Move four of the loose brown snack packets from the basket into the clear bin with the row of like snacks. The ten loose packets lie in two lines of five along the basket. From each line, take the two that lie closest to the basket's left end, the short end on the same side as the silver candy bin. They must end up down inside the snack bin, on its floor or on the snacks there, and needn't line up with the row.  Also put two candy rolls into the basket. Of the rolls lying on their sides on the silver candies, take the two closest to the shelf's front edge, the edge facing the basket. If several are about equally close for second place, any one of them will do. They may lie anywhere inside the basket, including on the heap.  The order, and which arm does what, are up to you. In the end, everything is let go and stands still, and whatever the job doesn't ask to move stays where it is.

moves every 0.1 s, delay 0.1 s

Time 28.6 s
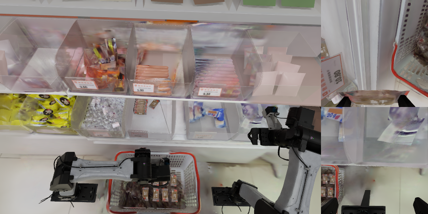C556 R610666325500590543600499501095 L484692316491573568503568427060

L520406550528498486500
L520424562526498486500
L520443568525499487500
L521470562521500490500
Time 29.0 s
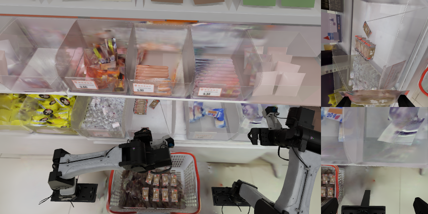C556 R610666325500590543600499501095 L489665331500557582518581444060

L522480554519502488500
L522484549518503487500
L521485549517503485500
L520484549517502484500
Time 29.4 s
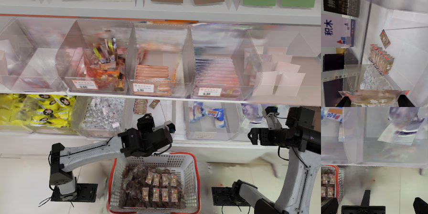C556 R610666325500590543600499501095 L491666347502547588522586454060

L519485548516501484500
L519486545514501483500
L519487543513502481500
L519496544511500477500
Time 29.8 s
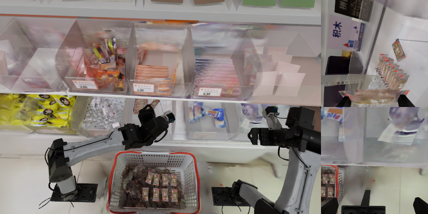C556 R610666325500590543600499501095 L492667361504537593530588464060

L520507545510499475500
L521517535505497470500
L521525524500496467500
L520527510495496465500
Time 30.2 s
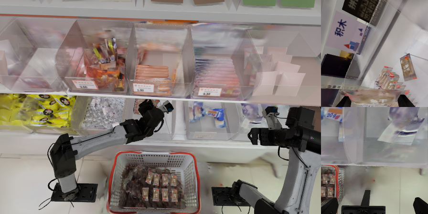C556 R610666325500590543600499501095 L493671373506531595548582470060

L519526503493495465500
L517530502489495466500
L516536504486494469500
L515540510483495473500
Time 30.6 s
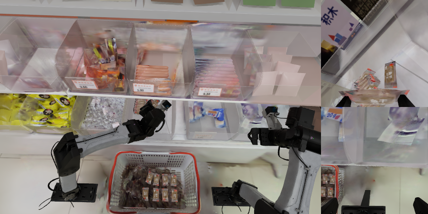C556 R610666325500590543600499501095 L495678374511537592571562467060

L515540514483495476500
L517532519484496478500
L518526522485497479500
L518519524489498482500
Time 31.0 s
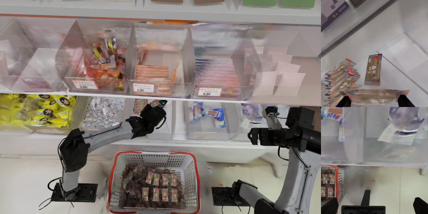C556 R610666325500590543600499501095 L496690378513551585583541462060

L516515525492498485500
L514510517496499489516
L514505510498501492516
L513502505500501495511
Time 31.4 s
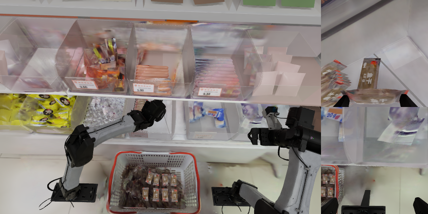C556 R610666325500590543600499501095 L496695384516558580588528462069

L513500504501502496500
L518491509505501492500
L523483513508501488500
L521483513508501489500
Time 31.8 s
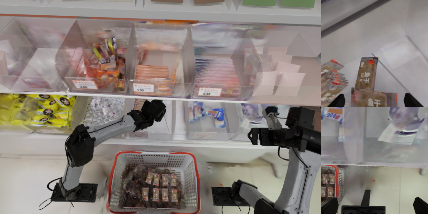C556 R610666325500590543600499501095 L497695384518558580589525462075

L517486510507501491500
L513491507505501493500
L511494506504501495500
L510496505503501496500
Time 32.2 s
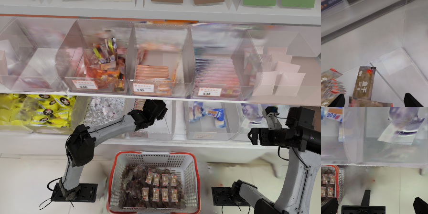C556 R610666325500590543600499501095 L500692386521554582590522463075

L510497505503501496500
L509497504503501497500
L507498503
L504497501
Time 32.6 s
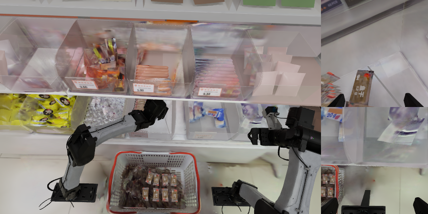C556 R610666325500590543600499501095 L501692387523552582591520463075

L503497500
L501498500
hold
hold
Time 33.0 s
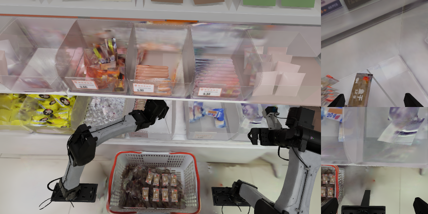C556 R610666325500590543600499501095 L502691387523550583591519463075

hold
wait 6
L498486497507500501500
L497470495515501502500
L490464486518500505500
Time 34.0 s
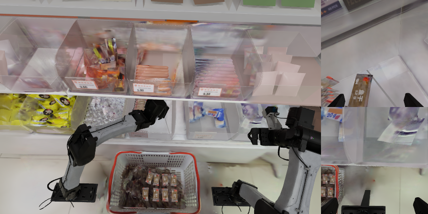C556 R610666325500590543600499501095 L502691388524549584590521462075

L485456477520500506500
L482447471519501510492
L479445470518502515492
L482458480517503521491
